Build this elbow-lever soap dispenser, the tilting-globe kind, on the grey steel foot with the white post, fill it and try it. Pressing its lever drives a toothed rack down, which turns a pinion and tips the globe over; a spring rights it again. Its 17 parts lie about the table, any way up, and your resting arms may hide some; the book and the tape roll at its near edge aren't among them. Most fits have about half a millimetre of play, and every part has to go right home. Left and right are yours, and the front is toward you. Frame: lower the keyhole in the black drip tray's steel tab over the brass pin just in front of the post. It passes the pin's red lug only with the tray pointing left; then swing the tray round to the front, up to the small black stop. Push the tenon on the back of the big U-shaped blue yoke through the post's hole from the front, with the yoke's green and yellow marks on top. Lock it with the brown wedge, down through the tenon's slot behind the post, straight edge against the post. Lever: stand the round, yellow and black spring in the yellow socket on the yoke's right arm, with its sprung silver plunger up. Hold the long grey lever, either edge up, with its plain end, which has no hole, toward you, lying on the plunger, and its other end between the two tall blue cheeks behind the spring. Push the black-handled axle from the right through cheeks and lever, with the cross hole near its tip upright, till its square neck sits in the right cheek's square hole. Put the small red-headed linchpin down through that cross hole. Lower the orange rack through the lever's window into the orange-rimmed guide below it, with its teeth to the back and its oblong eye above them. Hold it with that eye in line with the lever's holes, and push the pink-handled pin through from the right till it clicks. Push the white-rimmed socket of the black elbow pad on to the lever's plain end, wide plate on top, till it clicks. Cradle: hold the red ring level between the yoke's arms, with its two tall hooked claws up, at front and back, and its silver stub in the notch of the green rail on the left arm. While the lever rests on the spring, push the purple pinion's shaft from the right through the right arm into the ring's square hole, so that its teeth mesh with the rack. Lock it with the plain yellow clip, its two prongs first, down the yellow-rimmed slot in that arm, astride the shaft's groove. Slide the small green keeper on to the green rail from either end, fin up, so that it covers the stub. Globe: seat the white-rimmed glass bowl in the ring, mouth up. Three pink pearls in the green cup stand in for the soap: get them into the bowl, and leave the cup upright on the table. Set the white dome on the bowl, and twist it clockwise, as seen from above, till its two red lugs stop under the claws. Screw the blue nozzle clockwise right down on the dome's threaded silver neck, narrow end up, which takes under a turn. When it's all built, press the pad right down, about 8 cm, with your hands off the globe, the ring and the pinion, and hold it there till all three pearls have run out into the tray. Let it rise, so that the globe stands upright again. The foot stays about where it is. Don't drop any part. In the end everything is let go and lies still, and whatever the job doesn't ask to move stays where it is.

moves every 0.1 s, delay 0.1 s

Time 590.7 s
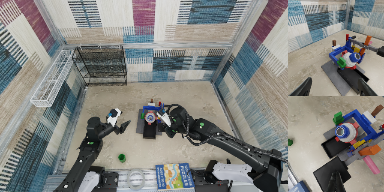C552 R522681338450574545567501574000 L471675350570520568569501428073

R499515495
R499515495
R499515495
R499515495
R499516495
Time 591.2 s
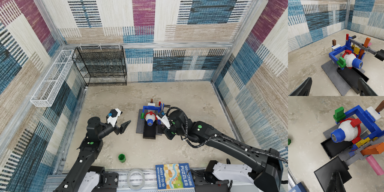C552 R522685337450574545567500574000 L471675349570521568569501428073

R499517495
R500517495
R500517495
R500518495498499497500
R499518495498499497500
